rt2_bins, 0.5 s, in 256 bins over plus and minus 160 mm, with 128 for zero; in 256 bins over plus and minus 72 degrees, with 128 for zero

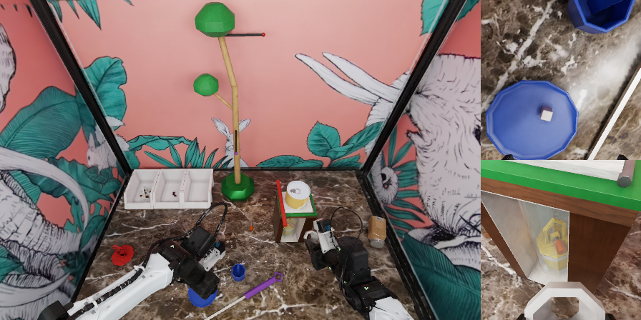R 314 -211 142, 81 29 -50, 34 -94 1, 45. L 199 131 90, 5 -23 -97, -61 -78 15, 62. Camera -48 15 882, 70 1 -71, 0 -100 -1

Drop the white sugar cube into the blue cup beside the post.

0 128 128 128 128 128 128 255 112 147 102 131 118 111 83
